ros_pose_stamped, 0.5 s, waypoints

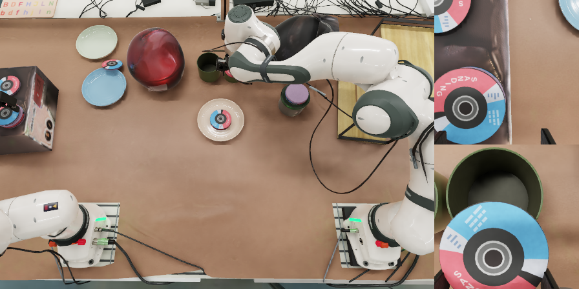R 586 -36 110, 10 -2 -99, -6 -100 1, 87. L 356 760 247, 1 -2 -100, 8 -100 2, 88. Camera -37 23 1038, 32 1 -95, 0 -100 -2
right_pose: {position: {x: 0.5860, y: -0.0358, z: 0.1103}, orientation: {x: 0.998, y: -0.032, z: 0.050, w: 0.007}}
right_gripper: {position: 0.0874}
left_pose: {position: {x: 0.3563, y: 0.7599, z: 0.2468}, orientation: {x: 0.999, y: 0.040, z: 0.005, w: 0.008}}
left_gripper: {position: 0.0882}

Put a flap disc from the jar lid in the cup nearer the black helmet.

right_pose: {position: {x: 0.5858, y: -0.0355, z: 0.1104}, orientation: {x: 0.998, y: -0.032, z: 0.050, w: 0.007}}
right_gripper: {position: 0.0710}
left_pose: {position: {x: 0.3379, y: 0.7877, z: 0.2375}, orientation: {x: 0.998, y: 0.055, z: 0.001, w: -0.001}}
left_gripper: {position: 0.0886}
